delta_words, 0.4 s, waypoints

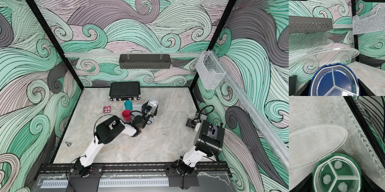R 409 884 454, 21 79 57, 93 1 -36, 74. L 70 712 522, 48 -27 84, 88 13 -46, 73. Camera 898, 1 77 64, 100 -1 0

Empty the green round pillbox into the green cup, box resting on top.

R right 5 up 2 away 5 tipaway 1 cw 1 tipright 1 close 11 L left 8 down 8 near 5 tipnear 8 cw 4 tipleft 5 close 11
